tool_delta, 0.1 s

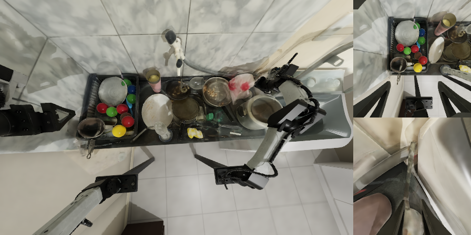R 609 618 430, 12 84 54, 89 15 -43, 30. L -351 285 87, -2 89 46, 100 -1 6, 94. Camera 666, 3 96 27, 100 -3 0

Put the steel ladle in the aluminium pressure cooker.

R505494496506501500501 L500500500500500500501
